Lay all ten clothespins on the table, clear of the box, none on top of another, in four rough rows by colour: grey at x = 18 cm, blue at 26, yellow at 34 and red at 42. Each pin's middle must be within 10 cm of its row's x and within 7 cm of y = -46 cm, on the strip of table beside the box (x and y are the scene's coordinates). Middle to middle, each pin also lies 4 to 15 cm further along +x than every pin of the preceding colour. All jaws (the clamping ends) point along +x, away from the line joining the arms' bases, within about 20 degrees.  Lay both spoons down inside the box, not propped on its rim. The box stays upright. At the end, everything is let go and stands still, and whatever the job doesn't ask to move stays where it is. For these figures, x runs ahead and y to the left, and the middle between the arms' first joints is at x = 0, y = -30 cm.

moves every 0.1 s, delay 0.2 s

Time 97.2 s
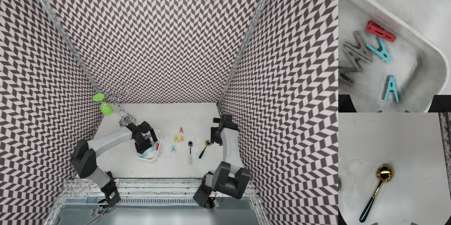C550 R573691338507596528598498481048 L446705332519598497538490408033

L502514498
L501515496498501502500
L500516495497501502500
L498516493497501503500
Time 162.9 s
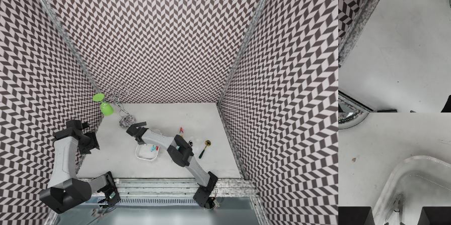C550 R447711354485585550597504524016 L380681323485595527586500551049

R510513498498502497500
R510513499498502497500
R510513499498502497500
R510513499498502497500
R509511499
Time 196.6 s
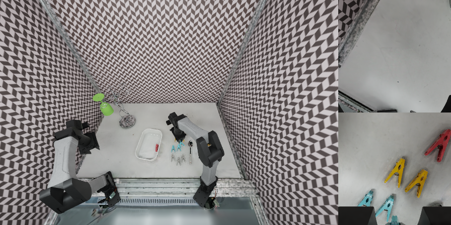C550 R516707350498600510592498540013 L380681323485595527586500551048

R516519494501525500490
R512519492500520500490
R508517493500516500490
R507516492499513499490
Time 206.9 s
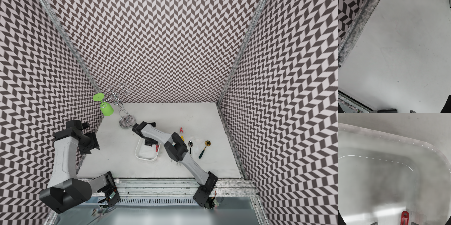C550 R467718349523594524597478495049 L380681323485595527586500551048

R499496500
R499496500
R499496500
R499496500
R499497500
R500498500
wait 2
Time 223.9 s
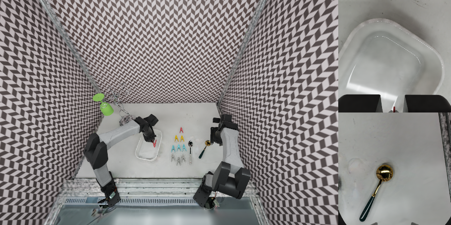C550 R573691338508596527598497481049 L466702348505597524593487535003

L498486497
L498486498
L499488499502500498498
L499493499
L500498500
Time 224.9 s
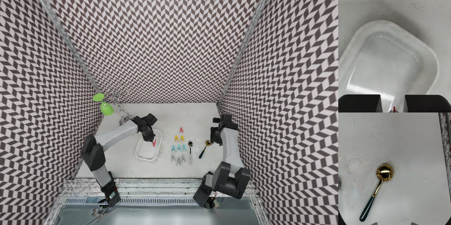C550 R573691338508596527598497481049 L465698348506596526593485534003

L524506513499527507498
L522513506497529509498
L523513505498531508498
L523511505499531507498
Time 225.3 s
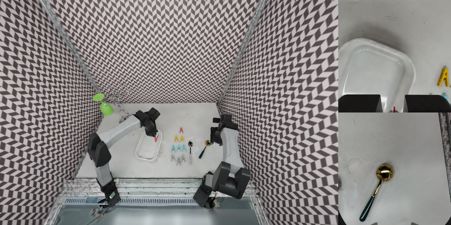C550 R573691338508596527598497481049 L471691354510595529598486515003

L523511506500531507498
L522513505500531507498
L522516505500531506498
L521517504501531506498
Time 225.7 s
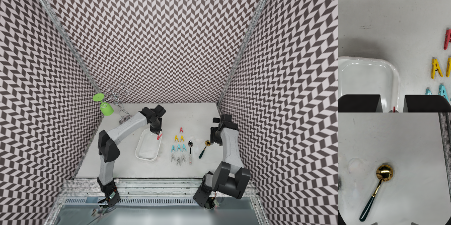C550 R573691338508596527598497481049 L477690358513595528599491486003

L521518504501531506498
L521518503502531507498
L521518504502531506498
L521519504503531506498
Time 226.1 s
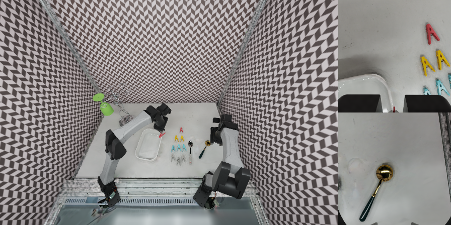C550 R573691338508596527598497481049 L483689361518594528591495459003

L521519506504531505498
L520519505505530506498
L521520505505530506498
L522520506506530505498
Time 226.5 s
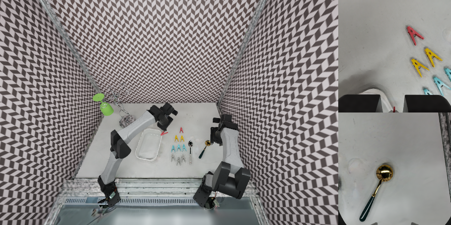C550 R573691338508596527598497481049 L487689364523593529576501435003

L522520507507530505498
L521520506507530506498
L522520506506530506498
L523521506507529506498
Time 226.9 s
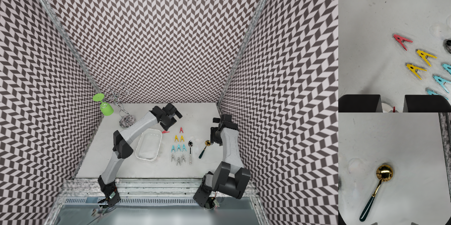C550 R573691338508596527598497481049 L492688367529591530555510417003

L523522506508529506498
L522522506508529507498
L521524504507529509498
L522526505507529508498
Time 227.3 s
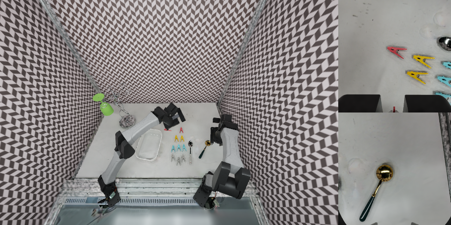C550 R573691338508596527598497481049 L496688371535588531531520407003

L522526505508529508498
L520531504507529508498
L517540501506529511498
L517542500505529512498
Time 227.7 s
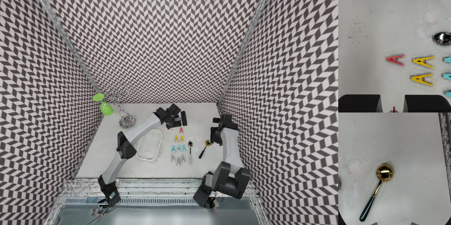C550 R573691338508596527598497481049 L501687374540586531505532405003

L518540500506529512498
L521535502507529510498
L522533503507529510498
L520539501506529512498
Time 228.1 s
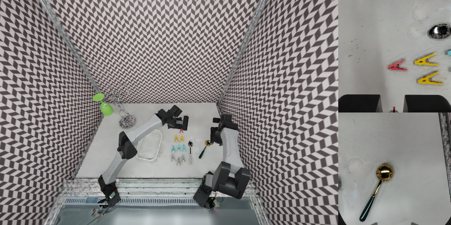C550 R573691338508596527598497481049 L505689378542586530479541411003

L520542502506529512498
L519542500506529511498
L519540500507529509498
L511548500505529511498
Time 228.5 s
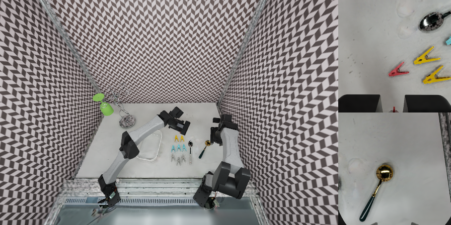C550 R573691338508596527598497481049 L509694380542587526453545424003

L500560497501527515498
L497554497499520513498
L501553496499521512498
L501555497500522512498
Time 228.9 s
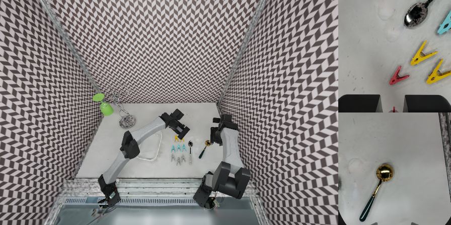C550 R573691338508596527598497481049 L512699381542588522433547443003

L499553497499518510498
L498554497498516510498
L497552496498515509498
L497550496498514508498
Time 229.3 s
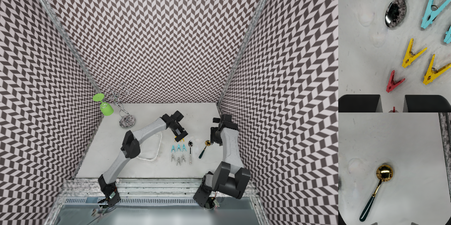C550 R573691338508596527598497481049 L513704382541590518421545459003

L497549495497513508498
L497544495497510507498
L497544495496507507498
L496546494496506507498
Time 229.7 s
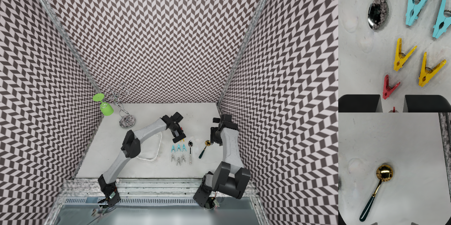C550 R573691338508596527598497481049 L513708382540591516415543470003

L495547494495505506498
L495543494493504507498
L494539494492502509498
L496534495493501507498
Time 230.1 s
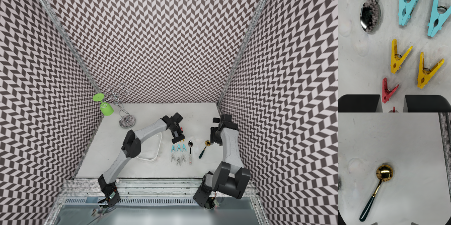C550 R573691338508596527598497481049 L514710382539591514412541475003

L500527499496501504498
L500523498497501503498
L500524498497501502498
L499526497497501503498
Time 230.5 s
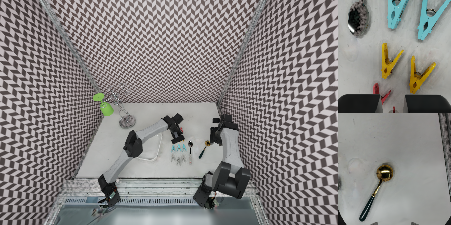C550 R573691338508596527598497481049 L513713381535593510410536475003

L498524497497500503498
L498519498497500502498
L499511499
L499504499
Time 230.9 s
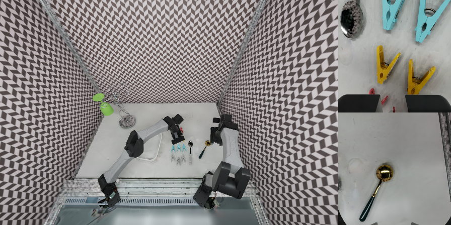C550 R573691338508596527598497481049 L513718381533594508410534475003

L499504499
L498505498
L498505498
L498504498
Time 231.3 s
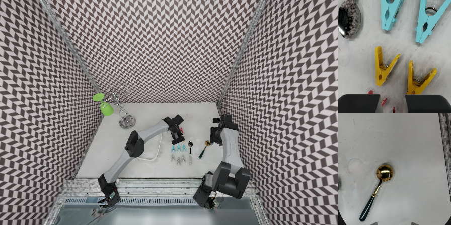C550 R573691338508596527598497481049 L513718381534594508410535475003

L498504498
L498504498
L498504498
L498504498
L498503498
L498503498499500501514
L498503498499500501510
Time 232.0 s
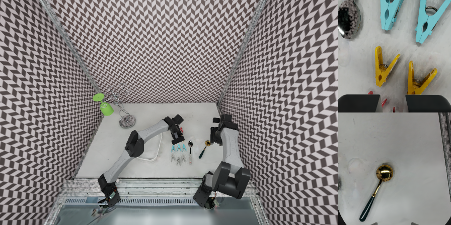C550 R573691338508596527598497481049 L513719381534594508410535475003

L498502498499500501508
L500497501
L502496501
L502496501
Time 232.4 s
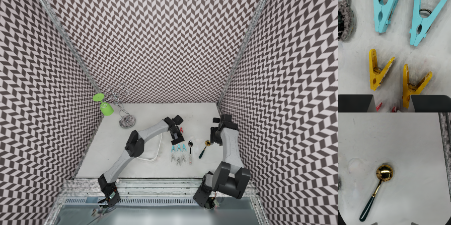C550 R573691338508596527598497481049 L512720380533594507409533475010

L502496501
L502481502503500498500
L503466503505500496500
L504459503506500495500
L504456503506500495500
L503452503506500494500
L502440505507492492500
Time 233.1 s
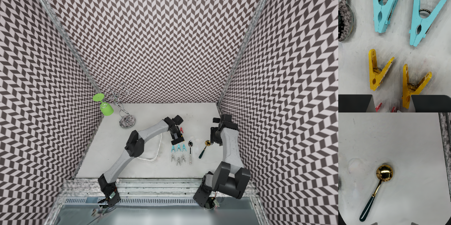C550 R573691338508596527598497481049 L512721380532594506409533474011

L499428506508485490500
L494418504507480491500
L494428504507484492500
L493429504506484492500
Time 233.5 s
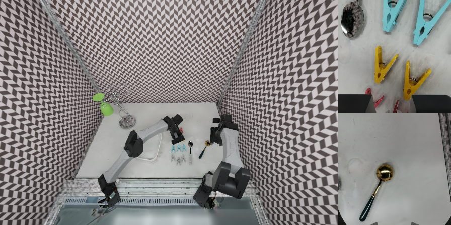C550 R573691338508596527598497481049 L510715380533594508412534467011

L493431503505484493500
R487501498502500498485 L484433497503480494537
R475502495504500497485 L478437496502477493537
R477501494504500497500 L480452494502482495523
